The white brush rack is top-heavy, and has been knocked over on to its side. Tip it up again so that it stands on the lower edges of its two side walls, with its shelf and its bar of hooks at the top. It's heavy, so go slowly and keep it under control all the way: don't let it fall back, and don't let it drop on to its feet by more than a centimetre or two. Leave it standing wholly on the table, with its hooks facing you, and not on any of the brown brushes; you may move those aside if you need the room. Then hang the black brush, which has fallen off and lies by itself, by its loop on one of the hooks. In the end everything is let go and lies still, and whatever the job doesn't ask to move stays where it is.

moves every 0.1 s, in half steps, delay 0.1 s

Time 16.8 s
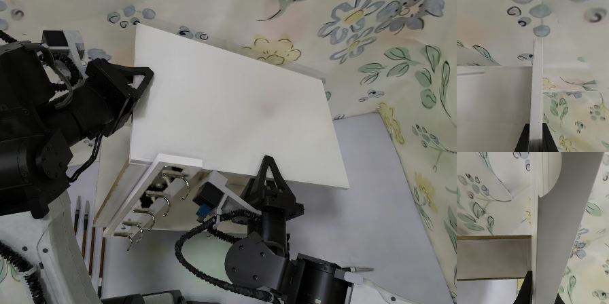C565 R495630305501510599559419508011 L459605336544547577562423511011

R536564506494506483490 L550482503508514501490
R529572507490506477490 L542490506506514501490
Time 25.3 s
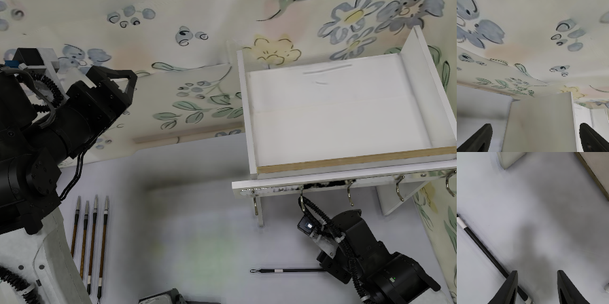C565 R523703280472591531555489583042 L442611333527551582576436515088

R435524461478442454500
R431522463481442452500
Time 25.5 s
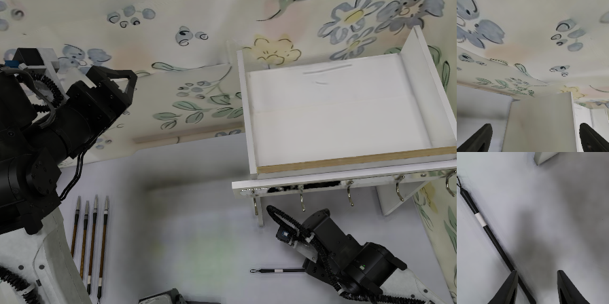C565 R514707276479596517535491593042 L442611333527551582576436515088

R429522463485442452500
R441520464488450457500
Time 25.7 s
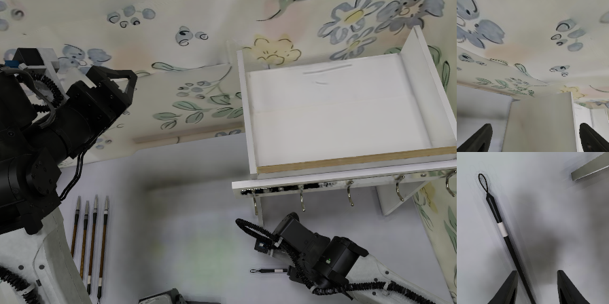C565 R508709273484598512523492597042 L442611333527551582576436515088

R455516465492456461500
R490508479495472469500
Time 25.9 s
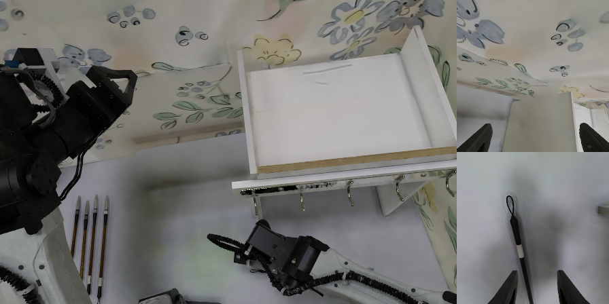C565 R500712270490599508509493599042 L442611333527551582576436515088

R515500489496484476500
R533496495498492478500
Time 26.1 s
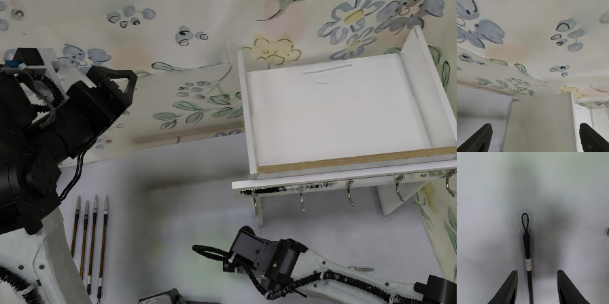C565 R496713268492599507502493600042 L442611333527551582576436515088

R535496495498494480500
R533496495498494480500
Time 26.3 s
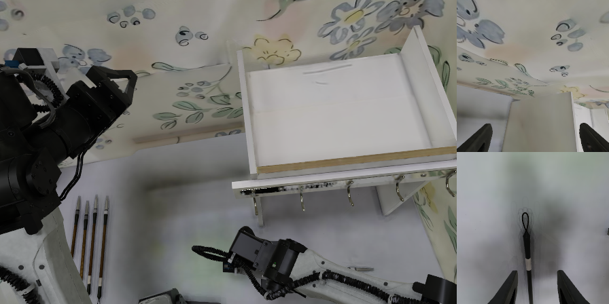C565 R497713268493600507502493600042 L442611333527551582576436515088

R531496495498494482500
R529496495496496483500
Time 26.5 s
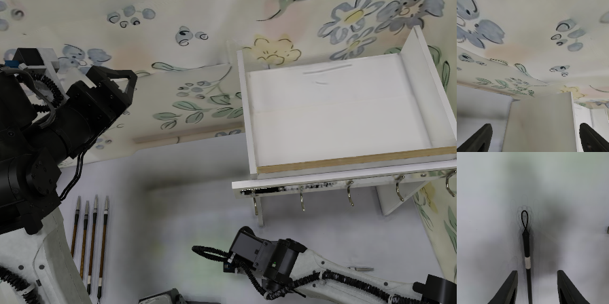C565 R497712269494600508502493600042 L442611333527551582576436515088

R525500492495496485500
R523502492495498487500
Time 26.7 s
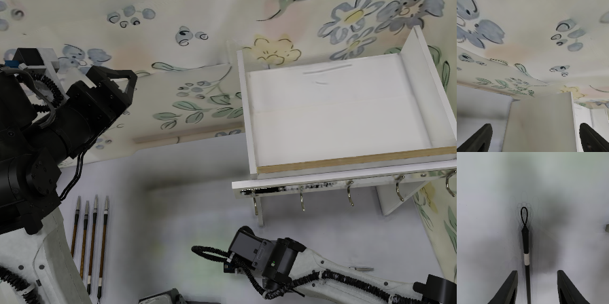C565 R498712269497600507500493600042 L442611333527551582576436515088

R517504494497500492500
R510502497
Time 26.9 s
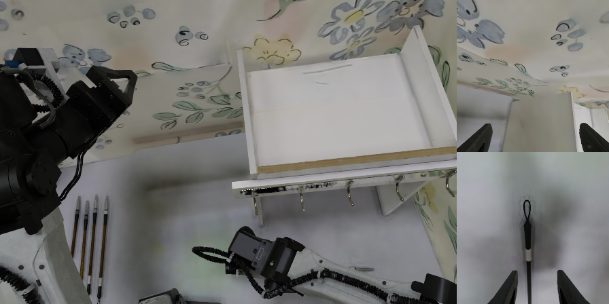C565 R500712268500600506499494600042 L442611333527551582576436515088

hold
hold
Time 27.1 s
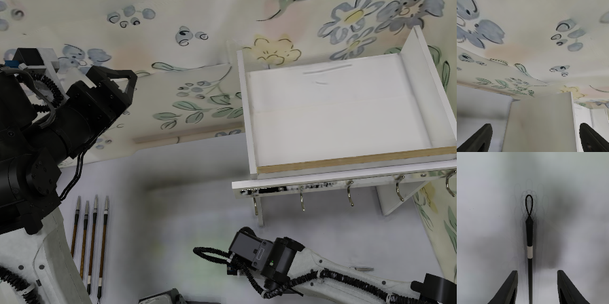C565 R501712268501600506499494600042 L442611333527551582576436515088

hold
hold
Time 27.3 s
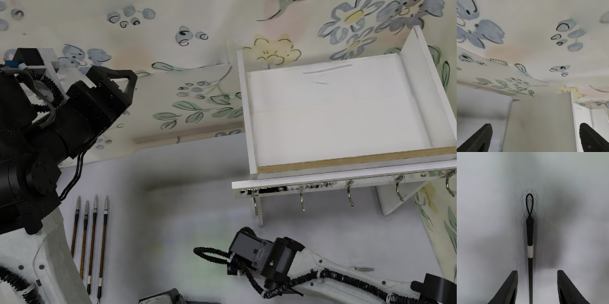C565 R501712268501600506499494600042 L442611333527551582576436515088

R492514497496502502494
R486528495494504501494
R483540492492504501492
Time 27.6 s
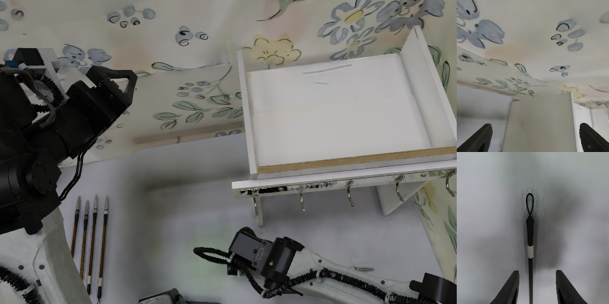C565 R501713267503600505499495600037 L442611333527551582576436515088

R477542492491506505495
R477538494493506509494
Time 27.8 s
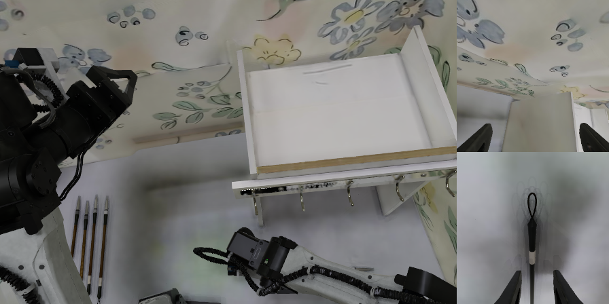C565 R501717268506600503499497600031 L442611333527551582576436515088

R479534492495506510500
R485530490495506510495
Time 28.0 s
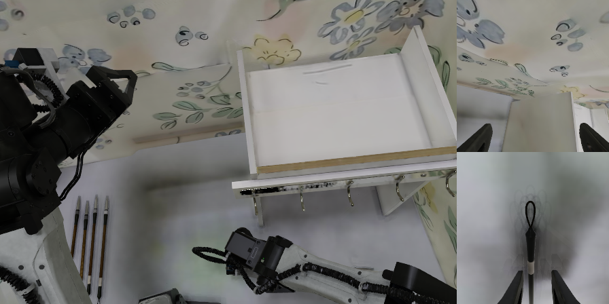C565 R499719268505600504499496600028 L442611333527551582576436515088

R489530487493506507500
R493528487493504507500
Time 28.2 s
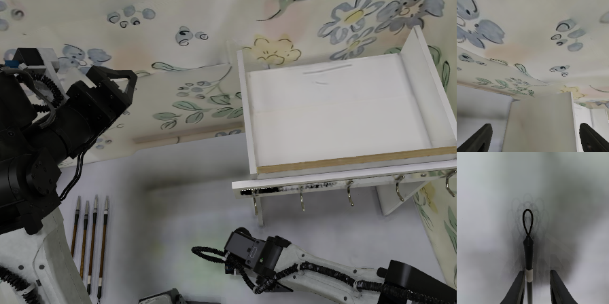C565 R499720268505600504499496600026 L442611333527551582576436515088

R493528487493504507500
R495530485493504507495
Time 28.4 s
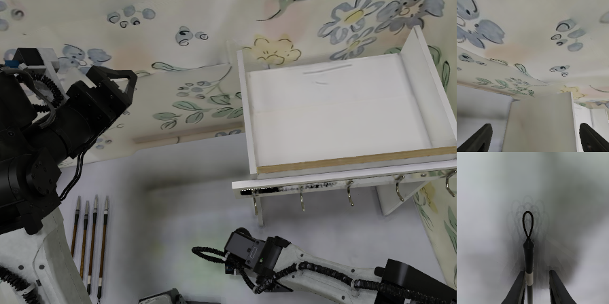C565 R499720268505600504499496600025 L442611333527551582576436515088

R495534485493504505495
R495536487493504505494
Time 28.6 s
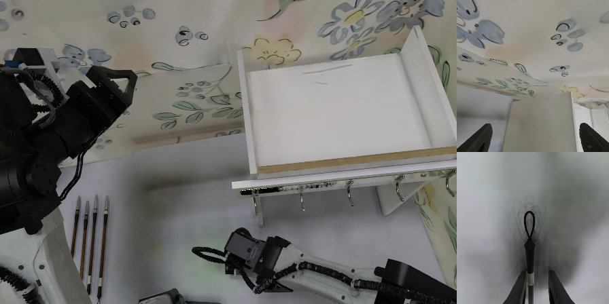C565 R499720268504600503499497600022 L442611333527551582576436515088

R495538489495504506500
R495540489495504506500
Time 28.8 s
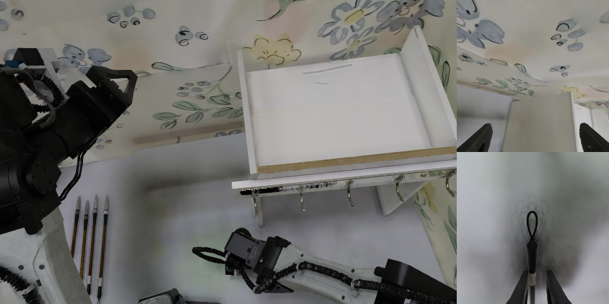C565 R499720267504600502499498600018 L442611333527551582576436515088

R495540491497504506500
R495540491497504506490
